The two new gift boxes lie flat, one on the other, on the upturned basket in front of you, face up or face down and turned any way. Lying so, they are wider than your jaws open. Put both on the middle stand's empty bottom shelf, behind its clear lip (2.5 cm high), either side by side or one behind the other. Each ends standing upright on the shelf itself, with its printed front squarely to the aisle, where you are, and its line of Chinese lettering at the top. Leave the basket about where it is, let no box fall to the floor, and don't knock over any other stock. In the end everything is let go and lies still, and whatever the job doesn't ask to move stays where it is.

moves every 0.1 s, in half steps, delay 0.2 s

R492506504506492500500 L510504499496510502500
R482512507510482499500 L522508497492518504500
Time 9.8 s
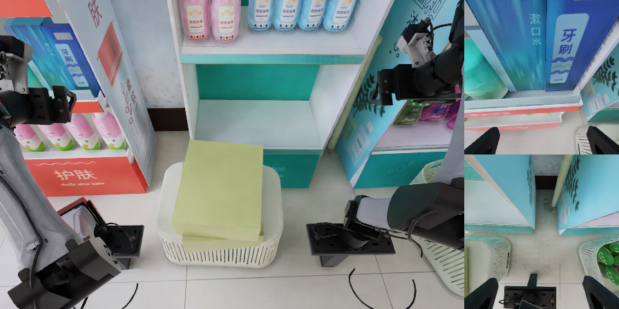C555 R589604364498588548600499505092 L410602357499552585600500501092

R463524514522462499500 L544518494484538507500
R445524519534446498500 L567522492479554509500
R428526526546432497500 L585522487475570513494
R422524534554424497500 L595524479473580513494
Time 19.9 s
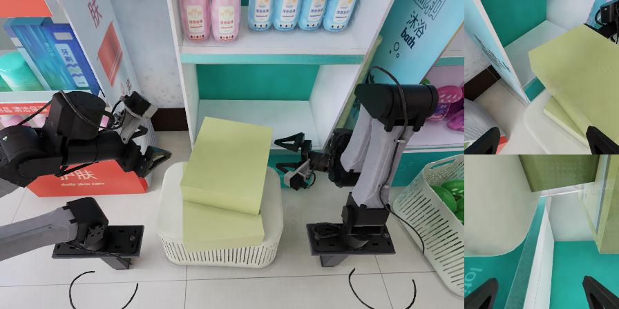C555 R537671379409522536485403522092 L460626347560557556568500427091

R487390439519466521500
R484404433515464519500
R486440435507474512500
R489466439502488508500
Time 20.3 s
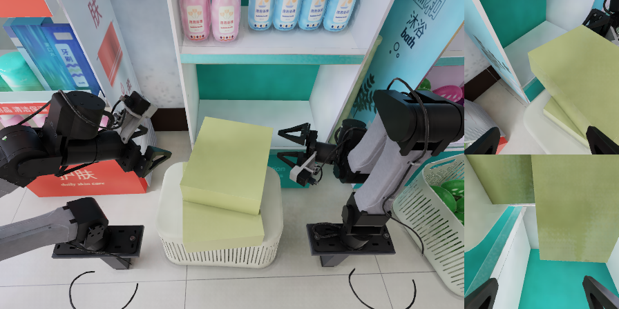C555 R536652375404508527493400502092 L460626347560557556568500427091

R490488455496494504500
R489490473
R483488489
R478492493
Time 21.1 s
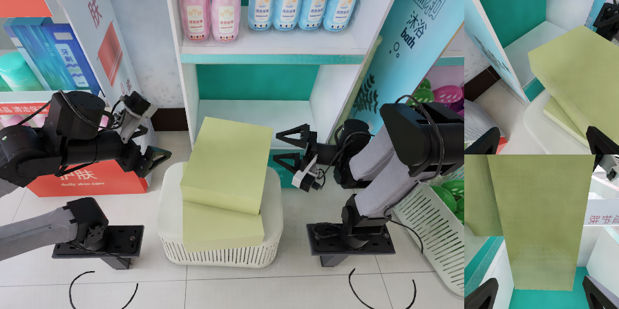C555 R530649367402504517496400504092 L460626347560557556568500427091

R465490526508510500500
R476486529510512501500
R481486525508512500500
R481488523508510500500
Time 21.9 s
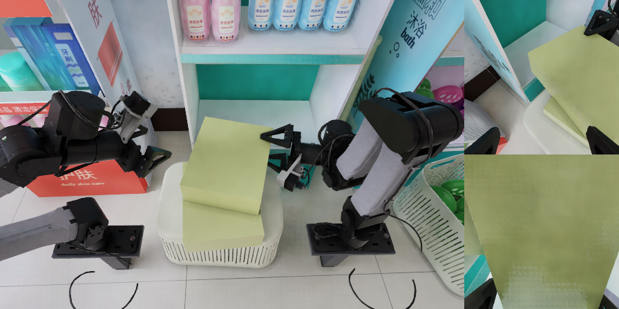C555 R522650368402506518495400504092 L460626347560557556568500427091

R493484516506506502477
R495486514504506500460
R497492510500506498460
R497490510500506498460
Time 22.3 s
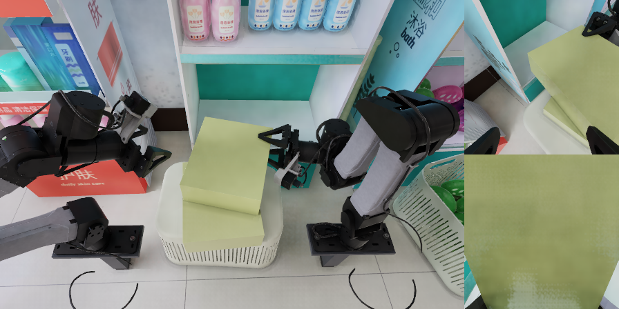C555 R521648369402504519496400501072 L460626347560557556568500427091

R497488510500506500460
R497490510500506500460
R495490510
R495490510
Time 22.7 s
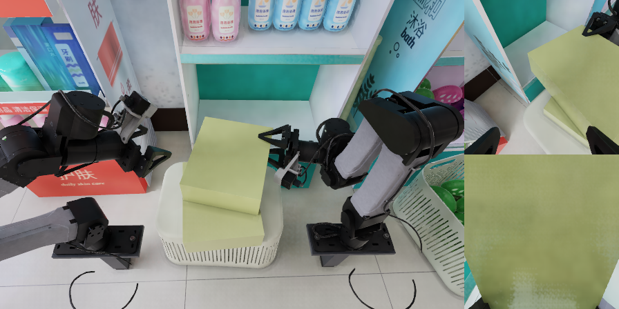C555 R521648369402505519496400501069 L460626347560557556568500427091

R497490510
R497490510
R497490510
R497490510
R497492510
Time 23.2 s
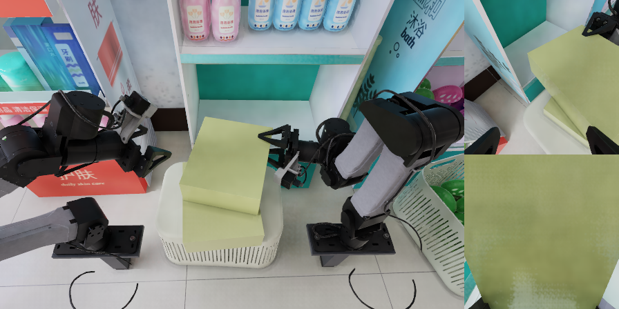C555 R521648369402505519495400502069 L460626347560557556568500427091

R499492510
R499492510
R502492508
R502492508
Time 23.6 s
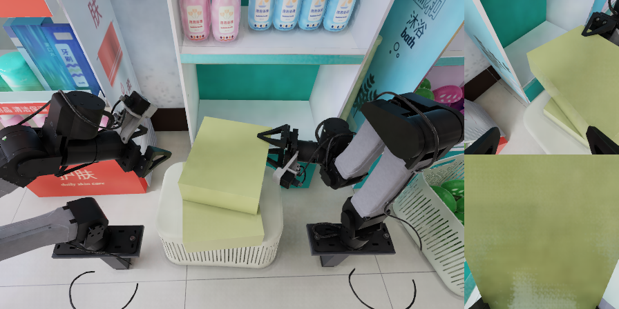C555 R520648369402505520495400503069 L460626347560557556568500427091

R502492506
R502492506
R500494506
R500494504
R500494502
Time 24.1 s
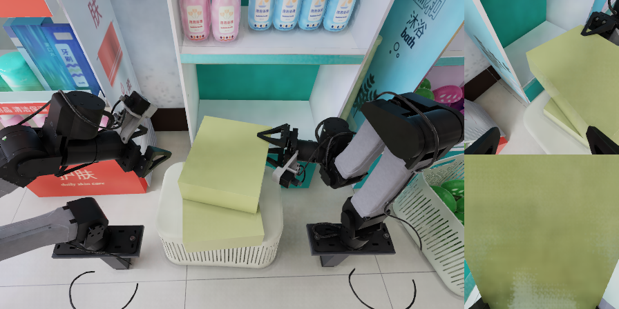C555 R520648370402505521495400503069 L460626347560557556568500427091

R500494500
R500494498
R498496498
R498494498
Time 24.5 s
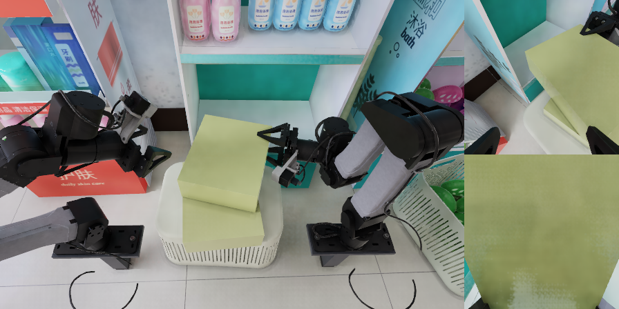C555 R520647370403505522495400502069 L460626347560557556568500427091

R498496498
R500496498
R500496498
R500496498
R498496496
R500516494490498497490 L500494508490498495500
R500534492476498493490 L499488514480496491500
R501516488476496493490 L504470528461500482500
R499496482478492493490 L514460531443508473500
R500458472486484499490 L515434511441520453500
R500424466498476506490 L515414479448532433500
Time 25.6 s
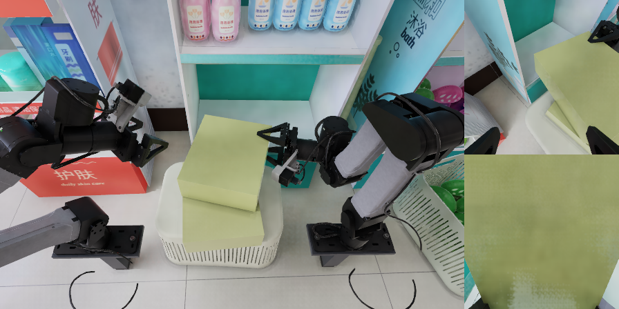C555 R520647370403507522494400505069 L457621352558559556574490434091

R500396470503472512490 L519392441456538417500
R501380474503470516490 L527374417463540408500
R494372470499470518490 L547380408451540413500
R486370463493468518490 L555386409438536420500
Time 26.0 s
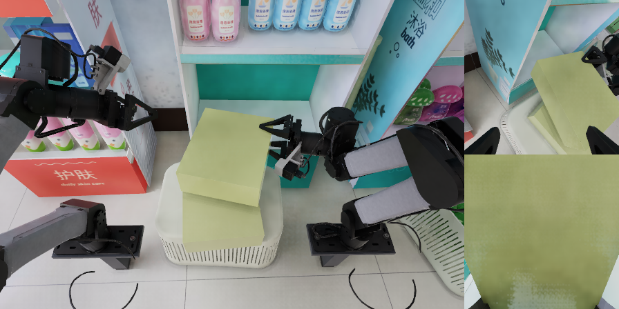C555 R521638370402506521495400505069 L455609356574553543567454441091

R478368457491470518490 L555406419420528433500
R476364457489474517490 L546422430405520445500
R474362455491476518490 L533438438402514459500
R474358457493480518490 L525448447402510467500
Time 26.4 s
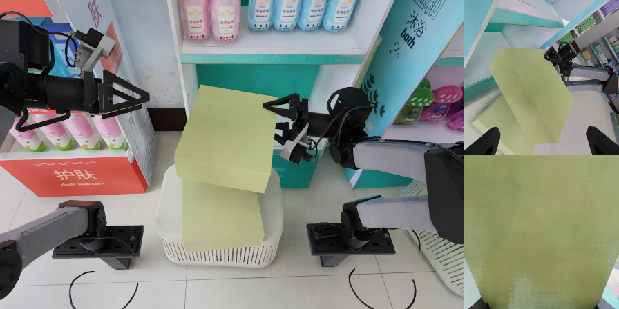C555 R519617368401496512505400502069 L462591345593530521537421452091

R476370463495484516490 L514462457409508473500
R478382469495488514490 L510472461417506477500
R483410477495492510490 L508478468433506482500
R485430485494496508490 L506482472445506485500
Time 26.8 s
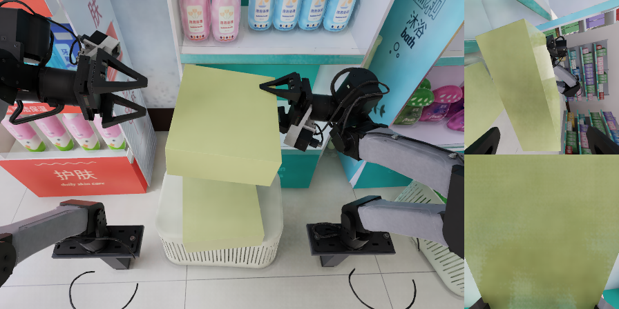C555 R514598361401488500512401501069 L464584339596525510527405485091

R492452494494500506490 L505484478463506486500
R496464500494504506490 L505488484473508486500
R500468506494506506490 L505490488481508489500
R502468506494506506490 L505490490485508489500
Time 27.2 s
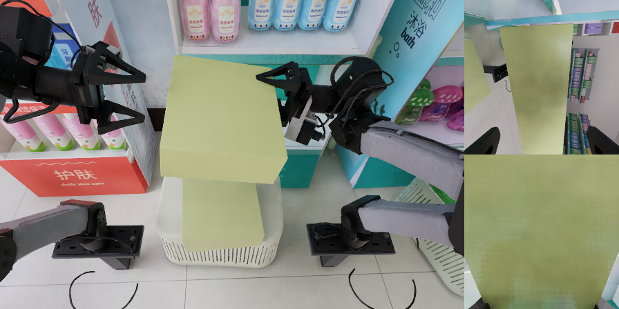C555 R512593359401486495514401501069 L464582337597525507525403501091

R502468506496506506490 L504490492489506489500
R502468506496508506490 L504490492491506489500
R502470506498508504490 L504492494491506489500
R502476506500508504490 L502496496492504492500
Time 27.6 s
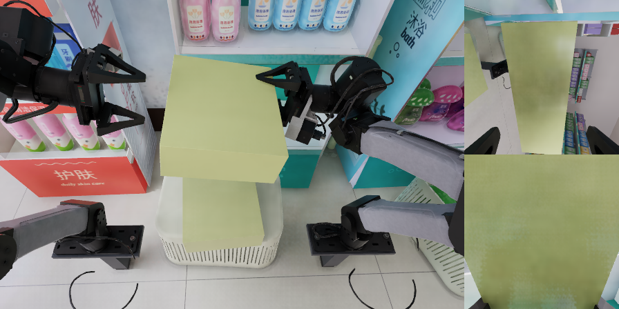C555 R512593358401486495514401503069 L464582336597524505523403505091

R500486508500506502490 L502500498494504496500
R499498510498506502490
R498504508 L500506502
R500504506 L500504500
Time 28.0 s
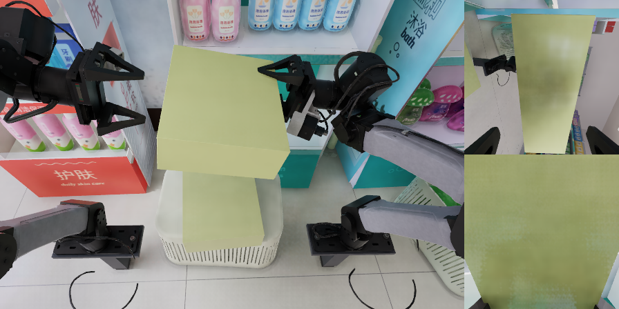C555 R512589358401484497516401503069 L465580336598520502520402508091

R500506504
R500506500
R500506498
R500506500
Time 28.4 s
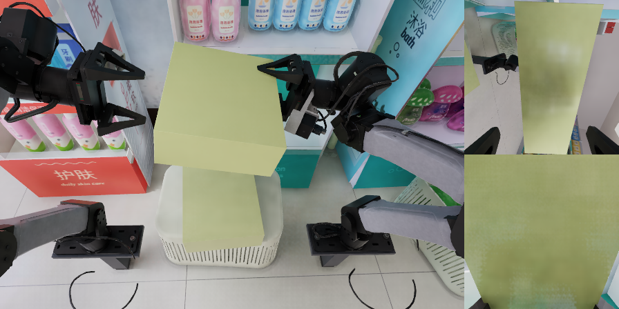C555 R512589359401484499516401503069 L465580336598520502520402508091

R500506500
R500506498
R500506498
R500506500
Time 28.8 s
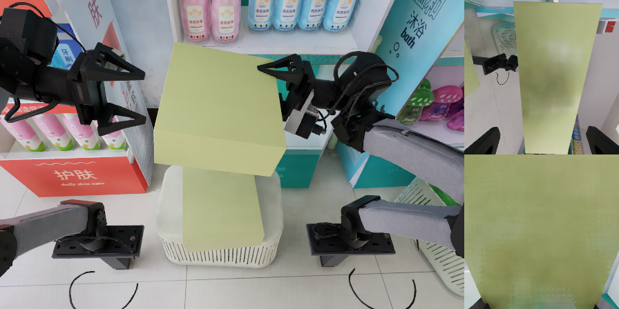C555 R512589359401484499516401503069 L465581336598520502520402508091

R500506500
R500504498
R500506498 L506496502
R500506500 L512492501504502500500
R500506500 L516490505
R500504500 L514484509508498500500
R500504500 L521488511508496500500
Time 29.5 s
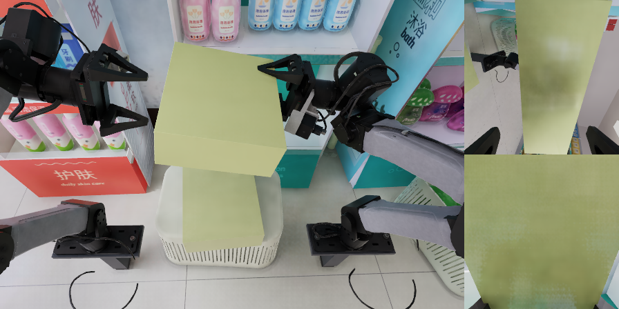C555 R512589359401484499516401503069 L466581336598520498520402509091

R500504500 L531492514508494500500
R498504500 L537498516506492500500
L539488524508488498500
L542484530508484496500
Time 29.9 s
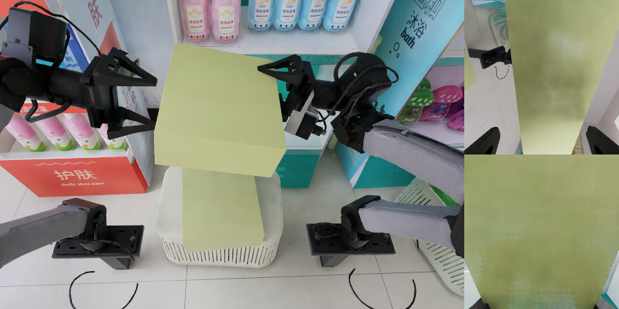C555 R512589359401484499516401503069 L470582333598520494521403508091

L542484532508484496500
R498506500 L534484534508482496500
R496508504494500498490 L534488542508480496500
R498506504494502498490 L530490542506480496500
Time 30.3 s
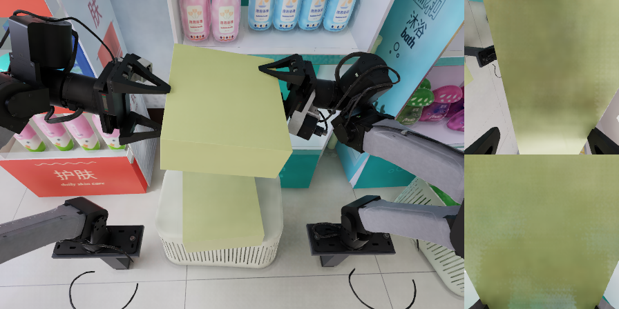C555 R513589359401483497517401501069 L476583331598520492521402505091

R498506504494502498490 L528488536506484496500
R498504504 L526484533506484494500
L518482531506486494500
R500496504 L518484529506486494500
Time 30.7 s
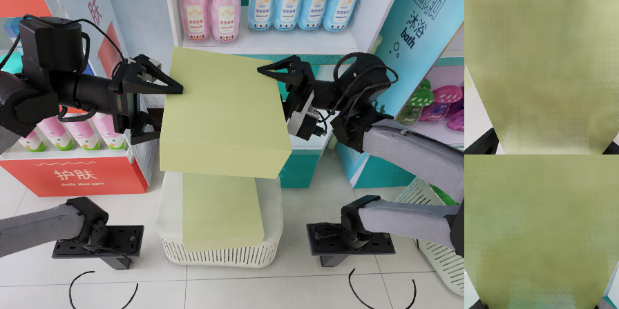C555 R512590359401484497515401503069 L480584332598521495522403506091

R502496502 L518482529506488494500
R502494500 L523484525506488494500
R502494498 L519484525506488494500
R502494498 L513482525506488494473
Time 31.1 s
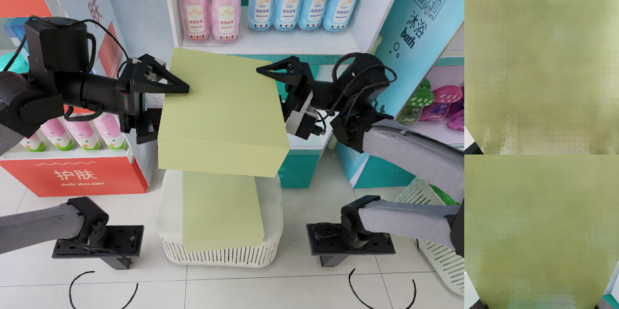C555 R512590359401485498515401505069 L482584333598522495522403506091

R502494496 L509480527506488492473
R502494496 L507482524506488494485
R502492496 L507484524506488494493
R502492496 L507484524506490494494
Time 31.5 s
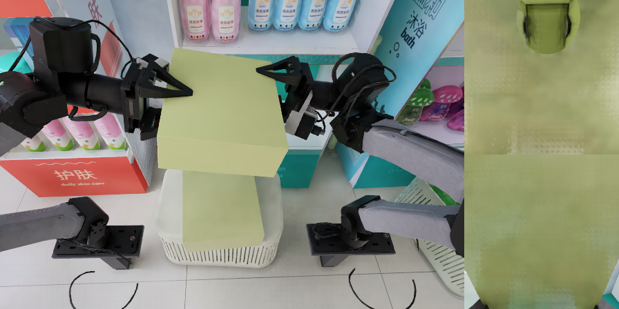C555 R512591360401485499515401505069 L483584333598521496522403506071

R502492496 L507484522506490494494
R502492496 L505484522506490494494
R502492496 L505484520506490494460
R500492494 L505484520506492494490
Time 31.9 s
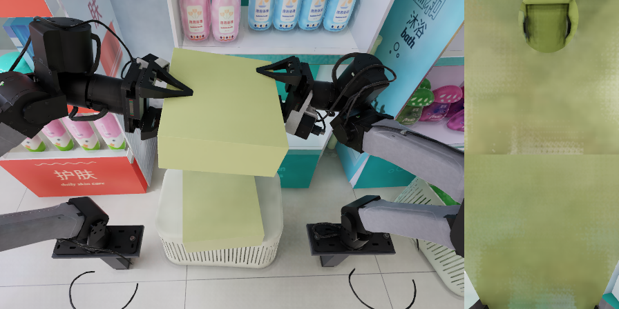C555 R512591360401485499515401506069 L483584333598521496521403506070

R500492494506498502490 L503484518506492494490
R500492494506498502490 L503486516508494494490
R500494492506496500490 L503486512508496496490
R499494490508496500490 L501486512508496496490
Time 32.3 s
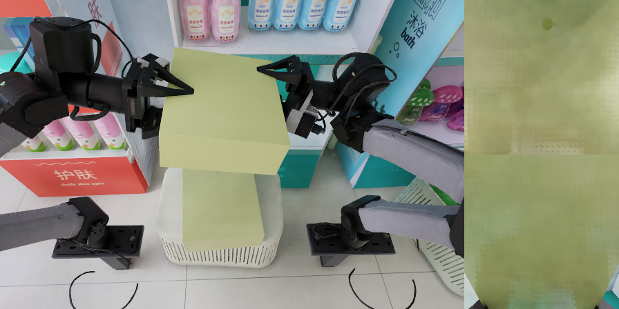C555 R513591360401485500515401506069 L484584334598521497521402507069

R499494490506496500490 L501488510506496496490
R499494488506496500490 L502488508506496496490
R499494488506496500490 L502488508506496496490
R499494488506494500490 L502488508506496496490
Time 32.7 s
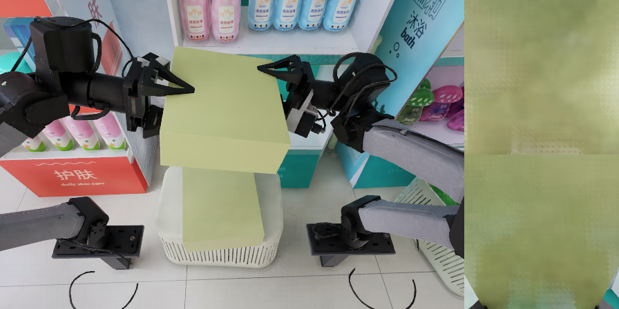C555 R513590361401485501515401506069 L484584334598521497521402507069

R497494488506494500490 L500488508506498496490
R497496486506494500490 L500488508506498496490
R497496486506494500490 L500488506506498496490
R497496486506494500490 L500488506506498496490
